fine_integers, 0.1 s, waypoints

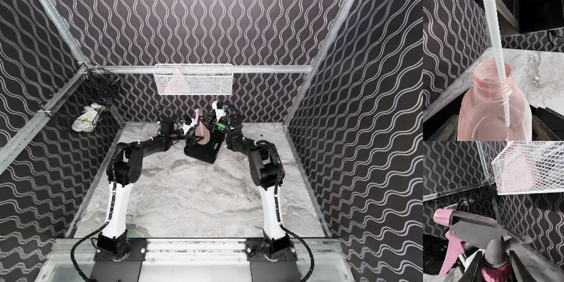R 543 -11 256, 40 90 18, 90 -35 -26, 30. L 540 4 135, 29 -94 -17, -96 -29 -3, 78. Camera -56 -62 799, 63 0 -78, 0 -100 0
54337,-1085,25650,-14012,-6681,-14105,3007,53989,406,13483,15606,-11826,13452,7806

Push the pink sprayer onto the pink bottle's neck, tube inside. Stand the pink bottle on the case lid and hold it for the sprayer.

54563,-1670,23328,-14294,-6235,-13787,1158,53005,400,10678,16291,-11440,12393,5490
